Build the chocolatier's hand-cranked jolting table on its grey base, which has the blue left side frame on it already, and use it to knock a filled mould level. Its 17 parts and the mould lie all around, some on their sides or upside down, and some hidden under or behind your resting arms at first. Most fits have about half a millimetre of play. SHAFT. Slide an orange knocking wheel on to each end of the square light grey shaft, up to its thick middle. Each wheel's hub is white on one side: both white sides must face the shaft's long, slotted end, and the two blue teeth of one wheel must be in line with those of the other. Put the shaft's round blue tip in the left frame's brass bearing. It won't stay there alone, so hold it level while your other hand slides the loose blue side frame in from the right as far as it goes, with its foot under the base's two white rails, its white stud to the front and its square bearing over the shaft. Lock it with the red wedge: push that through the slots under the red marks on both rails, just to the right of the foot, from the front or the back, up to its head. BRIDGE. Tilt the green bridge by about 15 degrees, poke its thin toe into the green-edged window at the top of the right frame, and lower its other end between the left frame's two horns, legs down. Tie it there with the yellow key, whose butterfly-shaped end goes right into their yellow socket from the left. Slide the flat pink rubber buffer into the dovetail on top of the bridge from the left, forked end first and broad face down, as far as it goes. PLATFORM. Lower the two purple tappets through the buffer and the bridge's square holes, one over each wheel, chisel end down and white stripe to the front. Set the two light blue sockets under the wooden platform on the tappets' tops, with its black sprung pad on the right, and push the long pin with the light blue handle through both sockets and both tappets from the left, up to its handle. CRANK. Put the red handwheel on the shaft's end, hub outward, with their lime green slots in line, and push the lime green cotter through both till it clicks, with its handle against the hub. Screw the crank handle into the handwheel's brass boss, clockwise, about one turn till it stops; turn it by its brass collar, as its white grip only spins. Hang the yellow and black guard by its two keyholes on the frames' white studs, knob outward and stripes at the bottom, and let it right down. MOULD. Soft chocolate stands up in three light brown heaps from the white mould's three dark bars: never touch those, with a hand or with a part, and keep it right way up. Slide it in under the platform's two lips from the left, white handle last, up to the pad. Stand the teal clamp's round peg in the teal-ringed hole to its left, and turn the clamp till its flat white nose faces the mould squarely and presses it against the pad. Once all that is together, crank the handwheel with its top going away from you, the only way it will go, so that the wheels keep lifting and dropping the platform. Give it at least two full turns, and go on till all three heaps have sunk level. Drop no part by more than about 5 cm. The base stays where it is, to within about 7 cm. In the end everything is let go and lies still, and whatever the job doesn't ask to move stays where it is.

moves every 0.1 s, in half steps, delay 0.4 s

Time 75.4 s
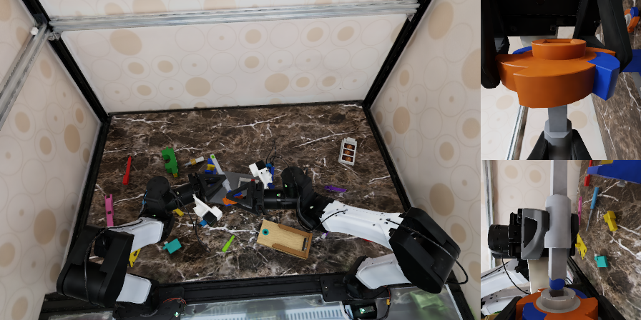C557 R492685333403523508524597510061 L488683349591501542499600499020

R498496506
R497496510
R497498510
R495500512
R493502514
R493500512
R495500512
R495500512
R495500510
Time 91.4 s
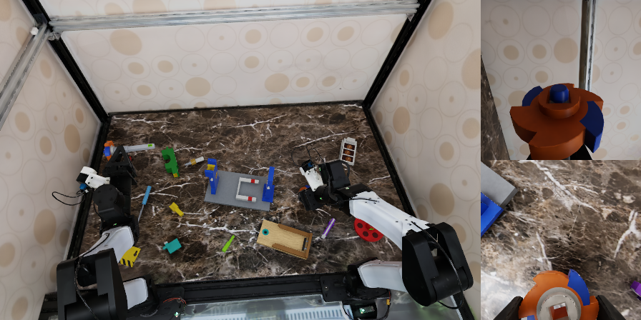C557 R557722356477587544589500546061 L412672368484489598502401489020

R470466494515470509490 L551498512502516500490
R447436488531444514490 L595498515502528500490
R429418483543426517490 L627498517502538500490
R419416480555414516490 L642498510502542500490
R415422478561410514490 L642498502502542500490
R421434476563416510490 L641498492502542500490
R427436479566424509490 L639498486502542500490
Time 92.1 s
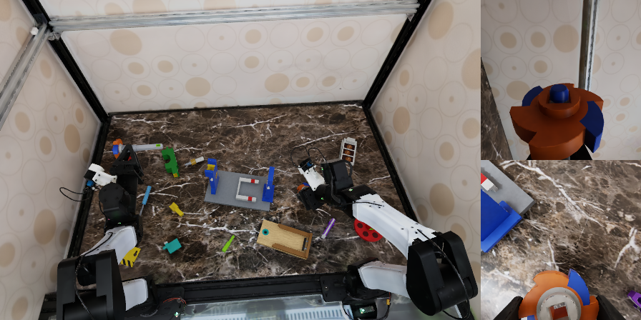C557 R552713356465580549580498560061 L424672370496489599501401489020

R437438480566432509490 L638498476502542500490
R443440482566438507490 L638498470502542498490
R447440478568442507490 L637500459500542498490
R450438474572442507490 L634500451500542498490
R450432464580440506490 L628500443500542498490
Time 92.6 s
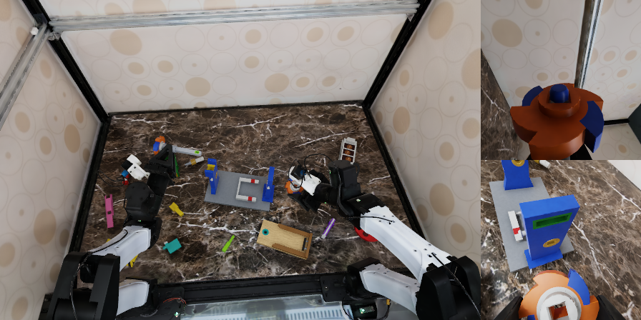C557 R540701353438559551547476585061 L453672368526489596497401489020

R451424456588438506490 L625500437500542498490
R450422446598438507490 L598500445500534498490
R450422440602438507490 L573500457500526498490
R445426432606442509490 L538500477500514498490
R441426428607446514490 L519502489500508498490
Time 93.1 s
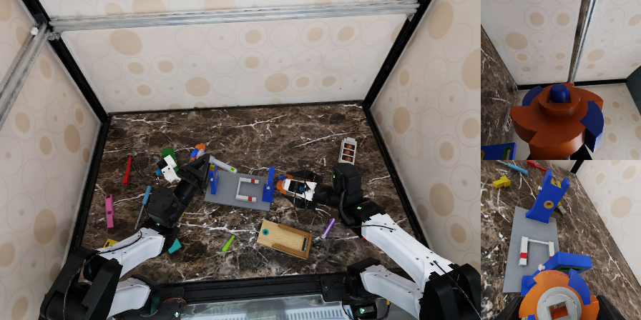C557 R532690350420537547521444580061 L481672358553489584494401490020

R439434424599456519490 L510500497
R443438428589466524490 L508500497
R453452453567478521490 L508500497
R463458477551488518490 L508502497
R476468500533496514490 L508500497
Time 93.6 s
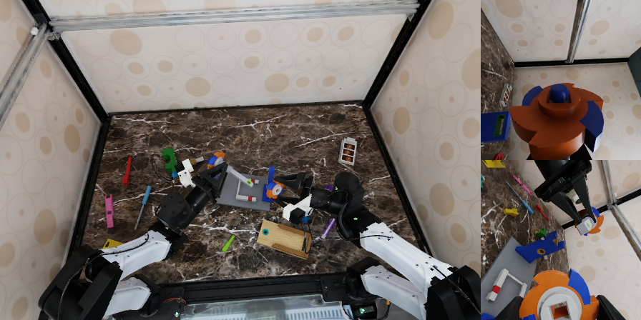C557 R519678336404507528504407537061 L489672353561489578493401491020

R481476509523500510490 L506498496
R491480511516502507490 L504496496
R497478510514502507490 L502496498
R500480506512502505490
R500488506510502503490
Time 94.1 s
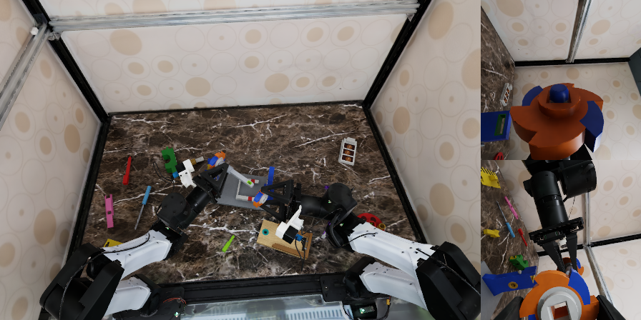C557 R512675332402496518507402518061 L490672353562489578493401491020

R500490506508502503490
R500490506508502503490
R500492504506502502490
R502494504
R502498504
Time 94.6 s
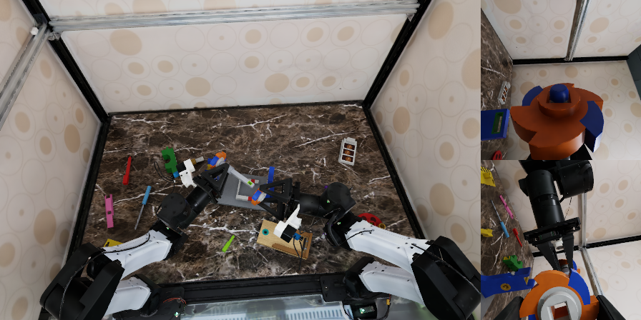C557 R511673332402493518509401514061 L490672353562488577492401491020

hold
hold
hold
hold
R500498504
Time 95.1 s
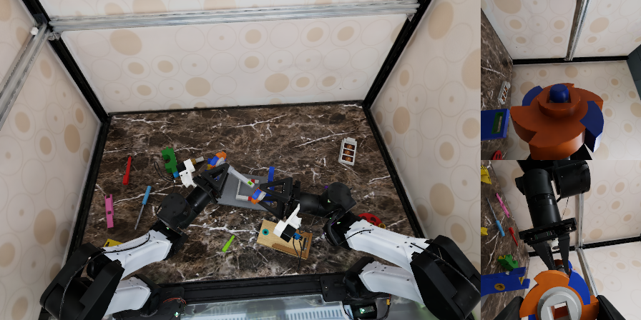C557 R511672333402492518510401512061 L490672353562488577492401491020

R497498510498496500490
R495496514
R495498514
R498498504
R498498500
hold
R498502500
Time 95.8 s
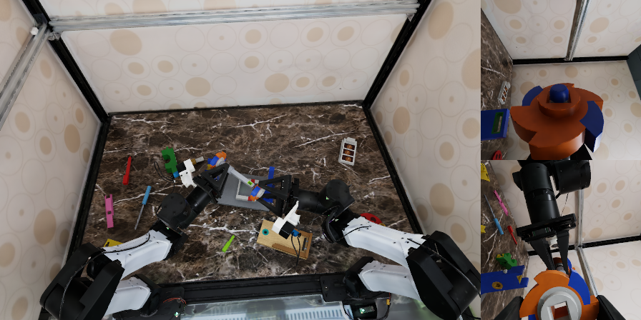C557 R510671335402492519510401512061 L490672353562488577492401491020

hold
hold
hold
hold
hold
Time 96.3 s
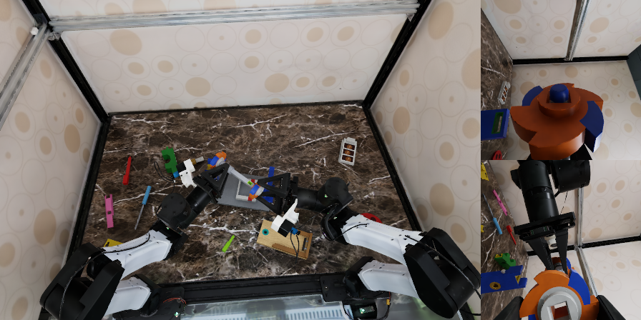C557 R510671336402492518510401512061 L490672353562488577492401491020

hold
hold
hold
R500500504
R497500510500502500490
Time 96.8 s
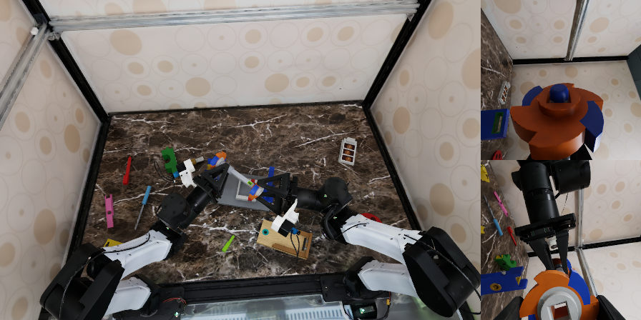C557 R510671335402492517510401512061 L490672353562488577492401491020

R495500512
R491500509
R489498509
R487498511
R487498511
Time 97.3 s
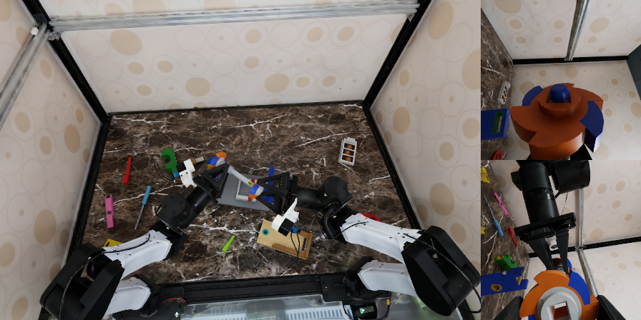C557 R509671336402492517510401513061 L490672353562488577492401491020

R487498515
R485498515 L502500496
R487498515502506500490
R487498515502506500490
R487498515502506500490
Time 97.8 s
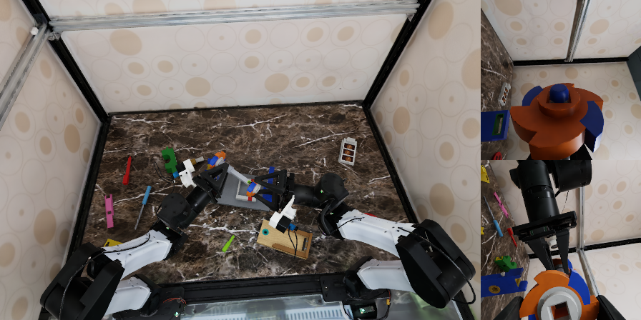C557 R507671338401492516510401513061 L490672353562488578492401491020

R485498517502506500490
R485498517502506500490
R485498517502508500490
R487498517504508502490
R485498519504508502490
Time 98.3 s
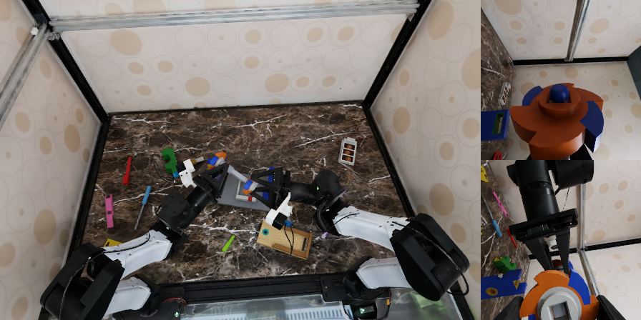C557 R505671340401493515509401514061 L490672353562488578492401491020

R483498519502506500490
R485498517502506500490
R487498517502508500490
R487498519502508500490
R487498519502508500490
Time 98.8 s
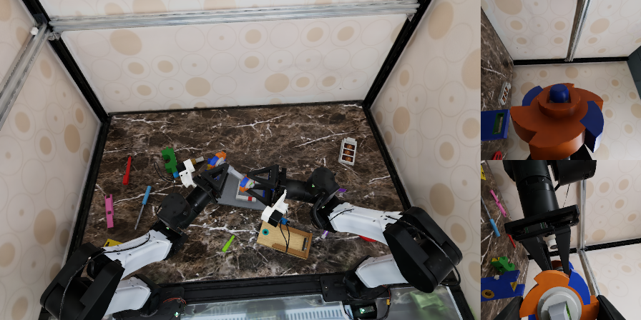C557 R502671342401492515510401513061 L490672353562488577492401491020

R485498519502506500490
R485498519502508500490
R487498519502508500490
R487498519502508500490
R487498519504508500490
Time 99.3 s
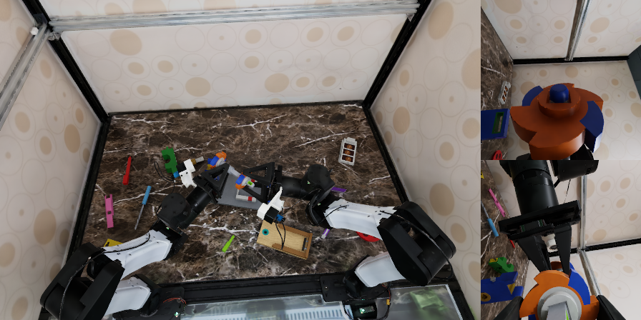C557 R500671344401493515509401514061 L490672353562488577492401491020

R487498519504508500490
R484498521504508500490
R484498521504508500490
R484496521504508500490
R487498519504508500490
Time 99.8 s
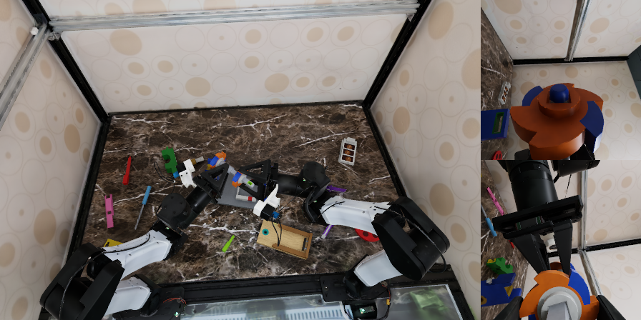C557 R497671345401493515509401514061 L490672353562488578492401491020

R489498517504508500490
R493498516502508500490
R497498512502508500490
R497498512502510500490
R497498512504508500490
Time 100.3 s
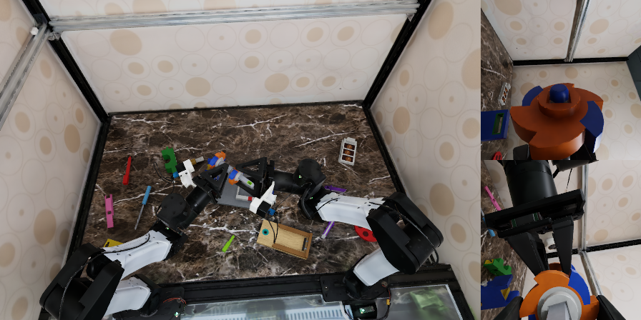C557 R495671347401493514509401514061 L490672353562488578492401491020

R497498512502510500490
R499498510504508500490
R499498510502506500490
R501498508
R500498506
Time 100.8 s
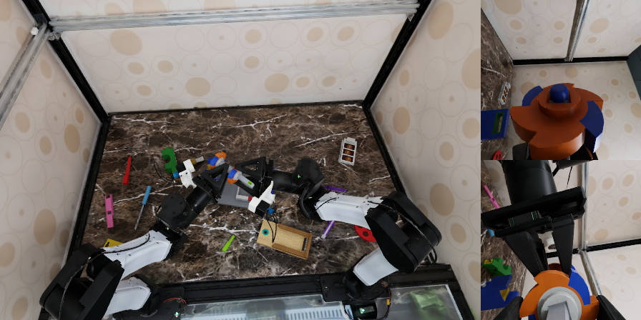C557 R494671348401493515509401514061 L490672353562488577492401491020

R500498506
R500498504
R500498504
hold
R500498504
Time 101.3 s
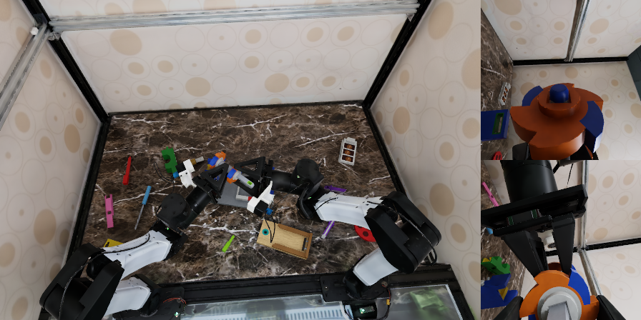C557 R494671348402493516510401513061 L490672353562488578492401491020

hold
R500500504500502502514
R500498502500502502513
R508500501500502502512
R517508485500494500500 L496498506
R525510480500492498500 L493500508
R534510478500492498500 L494500506
R534510472500490498500 L493498508
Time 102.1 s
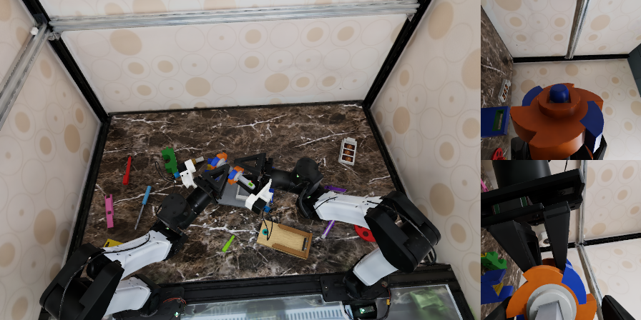C557 R494670351403492521511401512073 L491672352564488576492401491020

R529508464500486498500 L493498508
R525512460498484498500 L493496508
R525514460498484498500 L494496506
R525516458498482498500 L496496504
R521516459498482498500 L498496504
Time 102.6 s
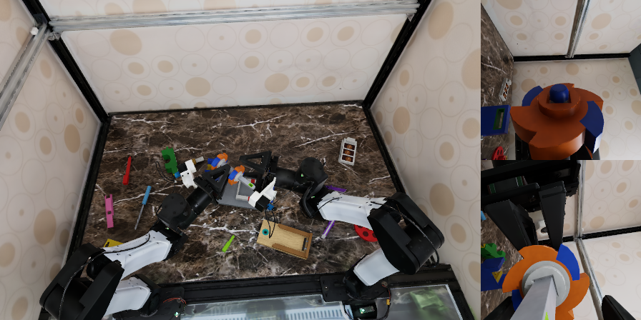C557 R499670353404491525512401511073 L491672352564489576493401491020

R515514459496482498500 L498496502
R509512461496482498500 L498496502
R507512460496482498500
R505514462496482496500
R505514462496482496500
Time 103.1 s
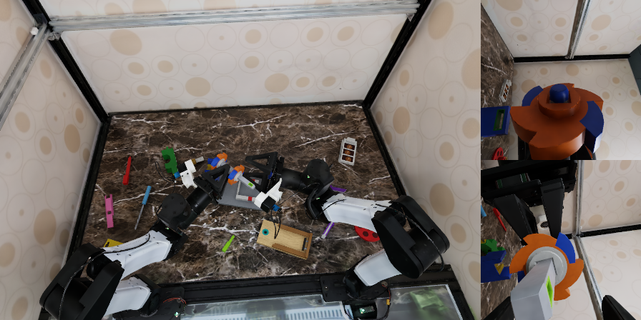C557 R502670352404491525512401510073 L491672352563489577493401491020

R504512466496484498500
R502512476496488498500
R499510484496492498500
R499504492
hold
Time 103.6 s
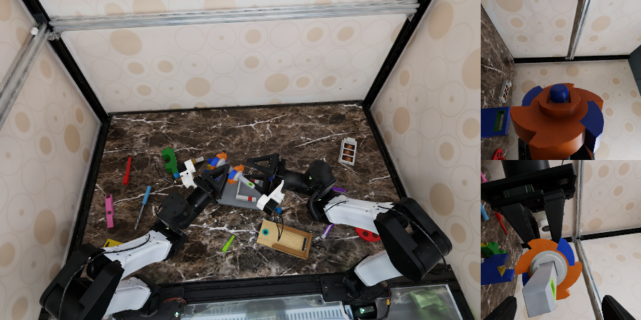C557 R503670349403491521512401510073 L491672352563489577493401491020

hold
hold
hold
R513498513498498496500 L486488503504498500490
R524494524497494492500 L471478508508496503490
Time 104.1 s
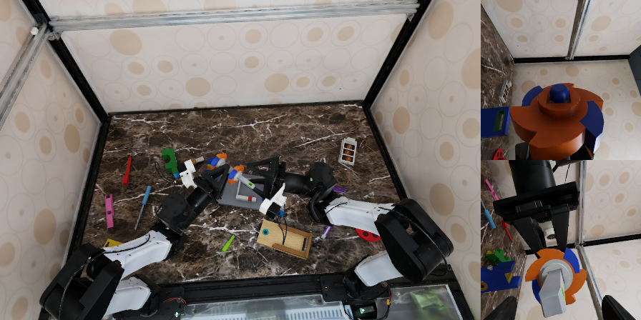C557 R503671347402492518510401512073 L491672352563489577493401491020

R561480538493486485500 L434468521514482503490
R587462544491478481500 L406460529516472503490
R608464534475474484500 L400430529522456498490
R611482514457470487500 L406404526526446494490
R580542502426476491500 L411376512529434482490
R552584504406486493500 L406352503532422474490
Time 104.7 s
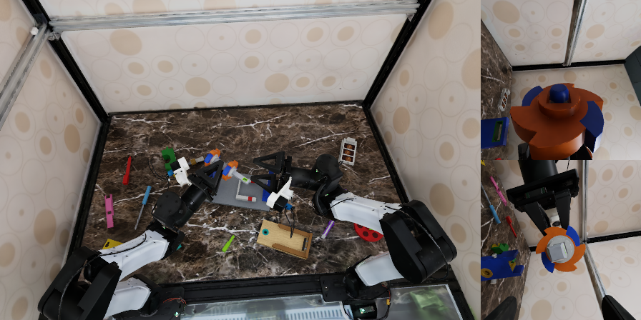C557 R515667356402497517505401515073 L480667357553483583494402484020

R524612504396496497500 L391356480526414474490
R513624511394504497500 L376364463522408475490
R513624509398512497505 L409432450497422484490
R512618507404516495505 L454500443471440490490
R512612505410518496500 L519580451452472499490
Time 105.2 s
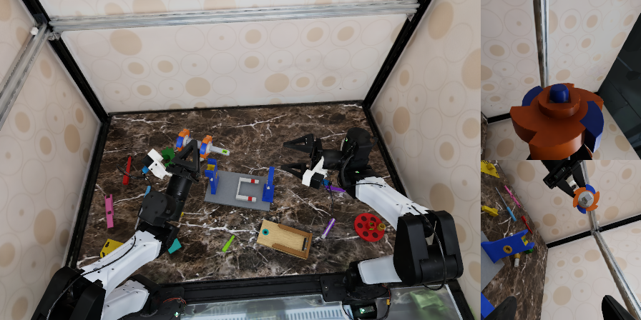C557 R529672360401506511500412548073 L467645358520463591493407464020

R514610505412520496500 L555626464445494506490
R516614501412522494500 L573654465444508526490
R514616497410524494500 L579670457445516540490
R504604494422522495500 L572672445449522537490
R494594494430520495500 L563668436454526527490
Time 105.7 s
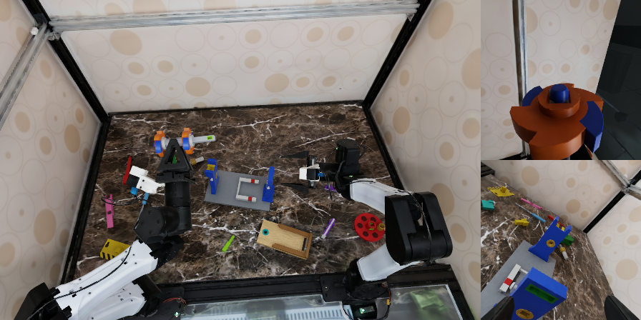C557 R531693361402515513504452588078 L464638346491468594490406467019

R484564501456514497500 L529680454459506519490
R475536508476508498500 L500690474461488515490
R477518506490504499500 L487694511459480513490
R486512505 L488688535459484509490
R494512504 L513674549455502507490
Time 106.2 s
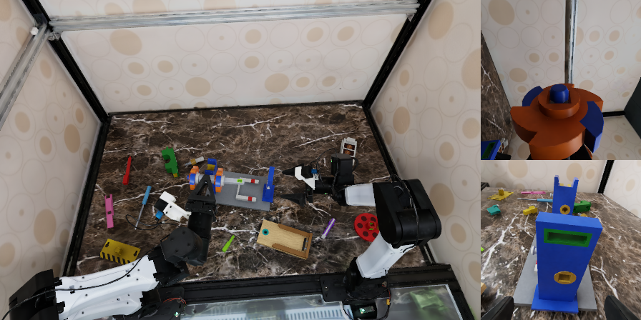C557 R533712359405526517516496599078 L480665334512494599501400494019

R496514500 L536662553452520503490
R494514498 L562604554474526498490
R494514498 L578542558499526490490
R496508498 L570490557517516479490
L548466557528508474490
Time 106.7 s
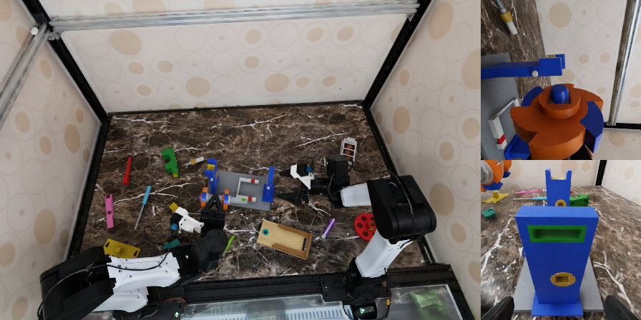C557 R531712360405526518519499598078 L481700341505522597512403521020

L526472560524502478490
L514492563519500483490
L511510565511502491490
L512522563506502494490
L512526555504504498490
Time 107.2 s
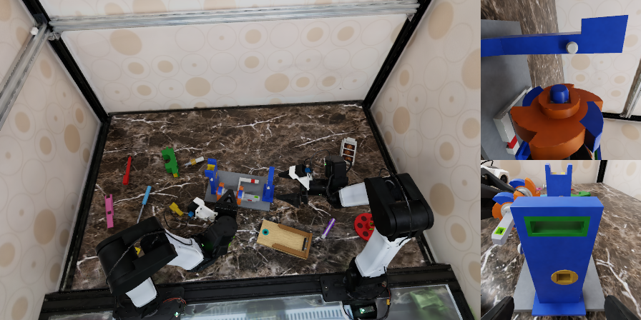C557 R530714360405527517518501598078 L492706352515518597506402518020

L513528549
L510526535
L506522526
L501516514
L499514508
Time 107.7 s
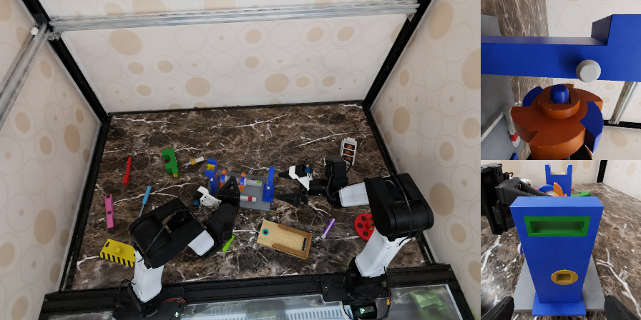C557 R530714360405527517518501598078 L494710364514512598501401512020

L496514504
L496514502
L496516502
L496516502
L496516502
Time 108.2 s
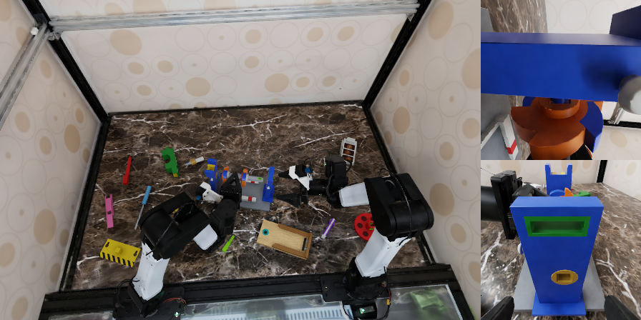C557 R530714360405527517518501598078 L495711367515511598500401511020

L496512500
L498508500
L498504498
L498504498
L498504498
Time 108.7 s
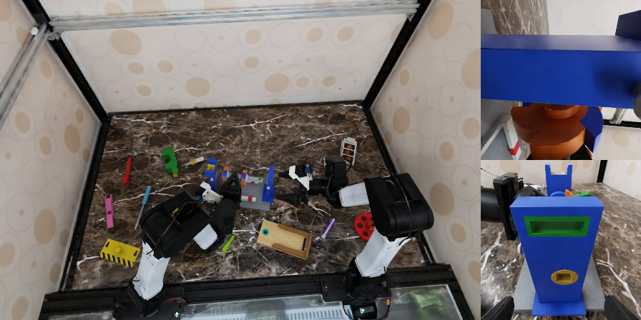C557 R530714360405527517518501598078 L495712368515512598501401512020

L498504498
L498504498
L498504500
L498504498
L498504498
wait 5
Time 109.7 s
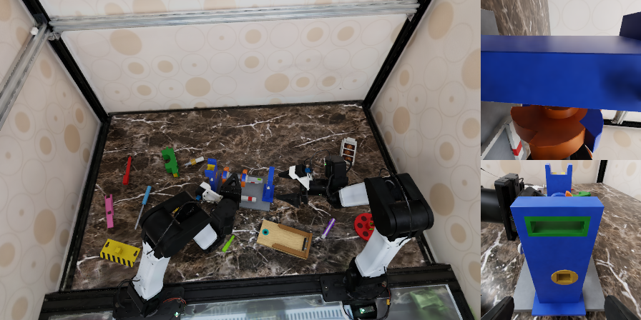C557 R530714360405527517518501598078 L495713367515513598502401513020

hold
L498498500
L494498502
L492498501
L490496503
L492494501
L496492502
L498490502
L500486504
L500486504
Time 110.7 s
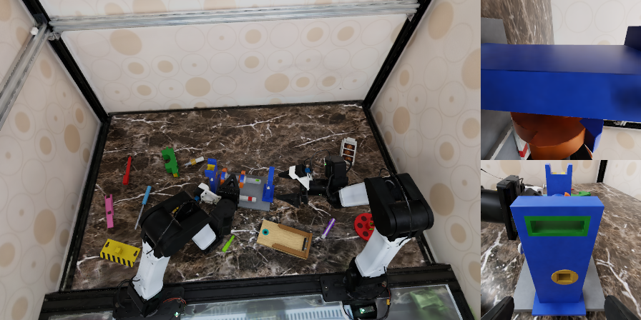C557 R530714360405527517518501598078 L493714367515514598503401514020

L500486502
L502486502504502496490
L502486502504502496490
L502486502504500496490
L502486502504500496490
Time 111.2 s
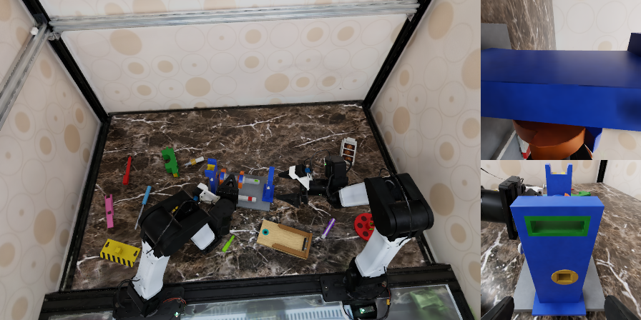C557 R530714360405527517518501598078 L492715367515515598504401514020

L502486502
L502488500
L500490500
L500492500
L500494500
L500496500
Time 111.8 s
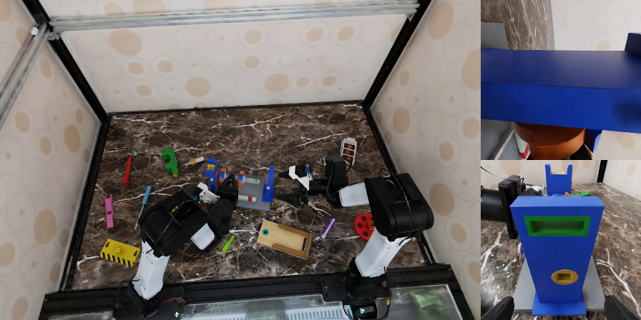C557 R530714360405527517518501598078 L492714368516514598503401513020

hold
hold
hold
L496500500
L494500500
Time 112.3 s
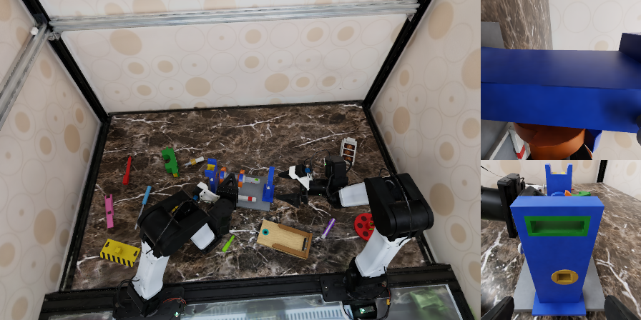C557 R530714360405527517518501598078 L492713368516513598502401512020

L490502499
L488502501
L490502501
L492500501
L492500501
L490502503
L492502503
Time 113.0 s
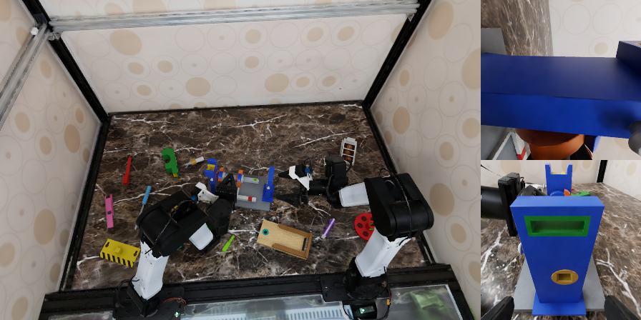C557 R530714360405527517518501598078 L491713368515513598502401512020

L496502502
hold
hold
hold
hold
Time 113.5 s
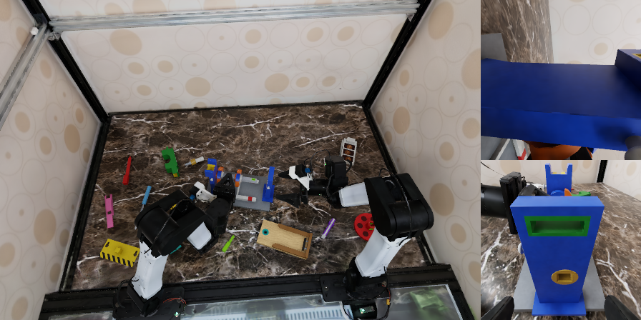C557 R530714360405527517518501598078 L490713368516513598502401513020

hold
R486502501
R476506502
R476506504
R477510510
R481510515
R481508515
R485506515
R487504517502506498500
R485504519502506498500
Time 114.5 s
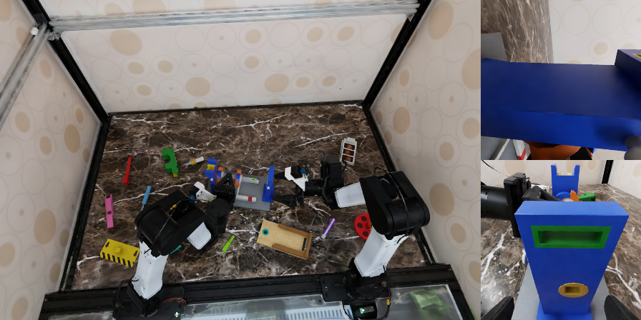C557 R526715359405526515515501599078 L490713368516513598502401512020

R487504517
R489506515
R491506513
R493506514
R495504512
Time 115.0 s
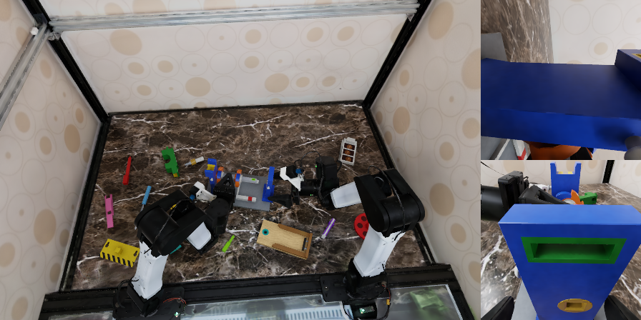C557 R523716359405527514515501599078 L490713368516513598502401512020

R499502512
R499502512
R499502512
R499502512
R499502510502504500460
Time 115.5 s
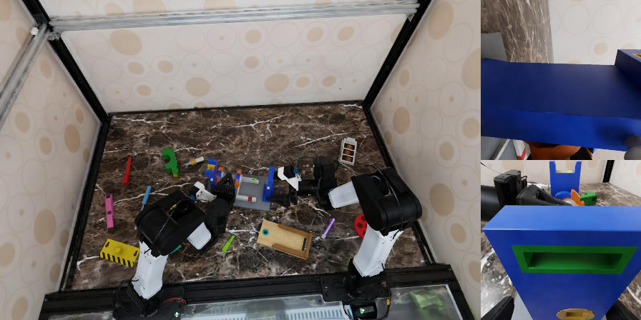C557 R522716360405527515516501599078 L490713368516513598502401512020

R500502506502502500460
R500502504500500500460
R500502500500500500460
R500502500500500500460
R500502498500500500460
